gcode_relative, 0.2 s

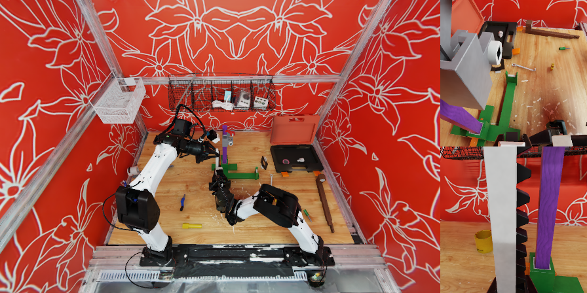R 348 80 130, 99 13 4, 13 -99 -3, 18. L 348 81 267, 14 -85 -50, -99 -14 -3, 16. Camera -138 59 881, 65 1 -76, 0 -100 -1

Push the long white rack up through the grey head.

T1 G91 G1 X0.1 Y0.0 Z-1.3 A0.0 B0.0 C0.0 S0.0
T2 G91 G1 X0.4 Y-0.1 Z-0.1 A0.0 B0.0 C0.0 S0.0
